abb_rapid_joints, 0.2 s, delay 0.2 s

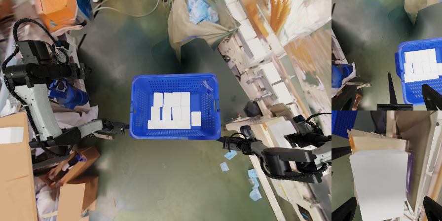R joints -70 74 58 -65 -9 -101, 105 -645 998, 21 -10 -97, 51 -84 19, 93. L joints 13 77 98 -85 7 11, 271 475 1177, 46 -1 -89, 0 -100 2, 94. Camera 59 -3 1757, 11 8 -99, 13 -99 -6
T_ROB_R: MoveAbsJ [-70.3,74.0,58.1,-64.8,-9.1,-101.4], vmax, fine, tool0;
T_ROB_R: g_MoveTo 92.8;
T_ROB_L: MoveAbsJ [13.5,76.9,98.3,-84.7,6.7,11.4], vmax, fine, tool0;
T_ROB_L: g_MoveTo 94.0;

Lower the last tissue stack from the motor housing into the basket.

T_ROB_R: MoveAbsJ [-70.9,75.0,57.7,-65.1,-7.7,-101.6], vmax, fine, tool0;
T_ROB_R: g_MoveTo 94.0;
